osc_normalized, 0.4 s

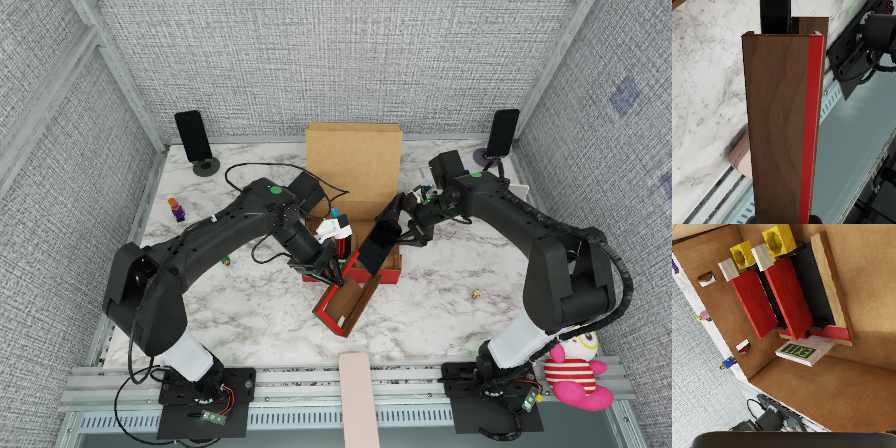R 306 -103 144, 5 74 -67, -39 -60 -70, 73. L 165 26 174, -39 -59 -71, -39 -59 70, 18. Camera -144 30 856, 55 -1 -84, -2 -100 0

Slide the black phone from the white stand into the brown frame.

[-0.050, 0.033, 0.002, 0.000, 0.000, 0.000, 0.35, 0.000, 0.000, 0.000, 0.000, 0.000, 0.000, 1.00]
